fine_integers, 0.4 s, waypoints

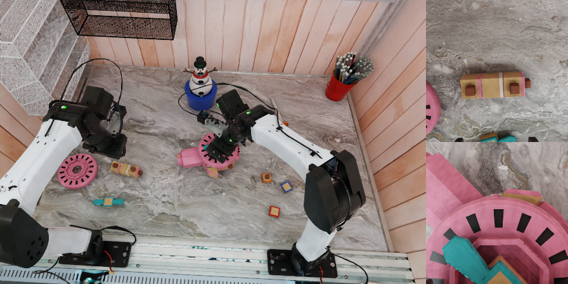R 328 -45 114, 20 35 -92, 87 -50 0, 91. L 268 262 156, 20 -4 -98, -22 -98 -1, 43. Camera -91 -30 853, 50 1 -86, 4 -100 2
32801,-4543,11438,-25013,-14457,-5212,9053,26802,26225,15598,30893,-3417,3224,4333

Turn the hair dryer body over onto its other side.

32753,-4556,11352,-25016,-14461,-5188,5664,26829,26245,15603,30894,-3432,3232,4281
